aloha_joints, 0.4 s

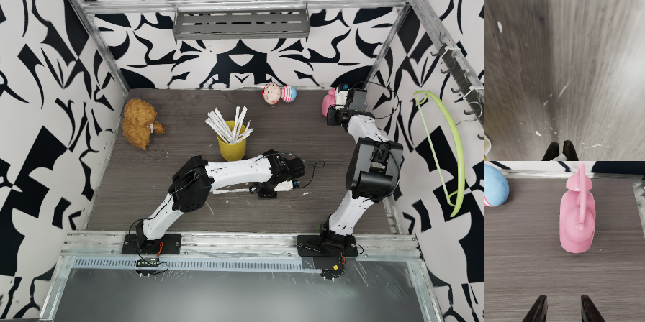R joints -11 102 72 -17 -8 -8, 477 -374 128, 70 0 -72, 0 -100 0, 29. L joints -70 131 111 -71 -13 19, 193 -83 46, 20 15 -97, -98 -4 -21, 7. Camera -192 -35 917, 50 3 -86, 1 -100 -2
[-1.225, 2.284, 1.936, -1.238, -0.235, 0.328, 0.07, -0.194, 1.783, 1.263, -0.300, -0.138, -0.142, 0.31]

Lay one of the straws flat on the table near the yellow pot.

[-1.230, 2.326, 1.897, -1.241, -0.224, 0.326, 0.23, -0.105, 1.573, 1.052, -0.128, -0.132, -0.127, 0.32]
